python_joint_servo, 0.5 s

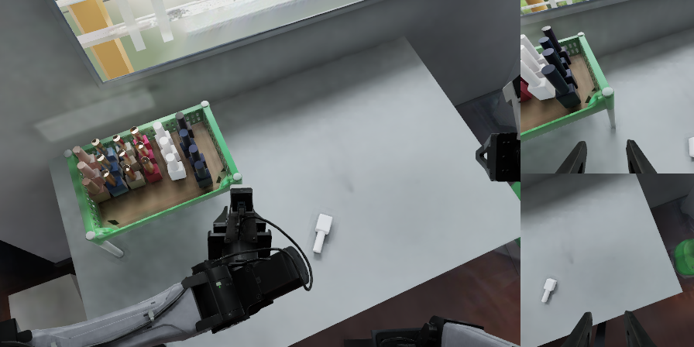R joints -14 78 100 -84 -6 -11, 283 -355 321, 48 1 -88, 0 -100 -2, 32. L joints -71 85 61 -38 -56 -52, 245 52 199, 87 3 -48, -1 -100 -8, 38. Camera 31 23 878, 39 -2 -92, -5 -100 0
right.servo_j([-0.236, 1.353, 1.746, -1.463, -0.111, -0.196])
right.gripper.move(0.032)
left.servo_j([-1.231, 1.479, 1.066, -0.660, -0.975, -0.915])
left.gripper.move(0.038)

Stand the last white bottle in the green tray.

left.servo_j([-1.262, 1.677, 1.235, -0.708, -0.742, -0.920])
left.gripper.move(0.039)
